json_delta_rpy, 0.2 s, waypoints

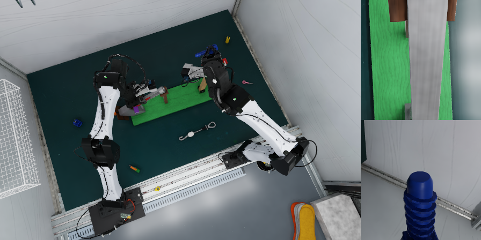R 387 -246 355, 91 -30 -27, 35 22 91, 28. L 380 54 137, -13 -42 -90, -99 6 12, 28. Camera 9 12 1093, 23 -8 -97, -34 -94 0

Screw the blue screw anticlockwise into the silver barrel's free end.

{"right": {"position": {"x": -10.4, "y": 34.4, "z": -11.8}, "rotation": {"roll": 0.0, "pitch": -6.3, "yaw": -1.9}, "grip": 0.00}, "left": {"position": {"x": 0.1, "y": -0.4, "z": 0.8}, "rotation": {"roll": -0.1, "pitch": -0.3, "yaw": 0.1}, "grip": 0.00}}
